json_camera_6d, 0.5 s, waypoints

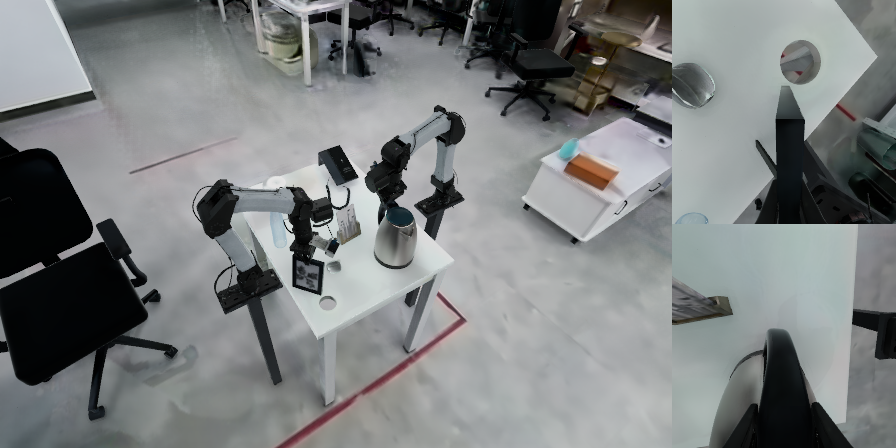R 190 -86 1344, 0 52 85, 89 -39 24, 38. L -95 124 1222, 8 82 57, -32 56 -77, 13. Camera 1116, 1 -69 -73
{"right": {"position": [0.190, -0.086, 1.344], "rotation": [-0.454, -0.761, 0.463, 0.891, -0.387, 0.237], "gripper": 0.038}, "left": {"position": [-0.095, 0.124, 1.222], "rotation": [0.946, 0.120, -0.302, -0.316, 0.558, -0.768], "gripper": 0.013}}

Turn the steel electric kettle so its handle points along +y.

{"right": {"position": [0.170, -0.054, 1.306], "rotation": [-0.844, -0.489, 0.222, 0.518, -0.633, 0.575], "gripper": 0.020}, "left": {"position": [-0.091, 0.127, 1.223], "rotation": [0.946, 0.109, -0.305, -0.312, 0.562, -0.766], "gripper": 0.055}}
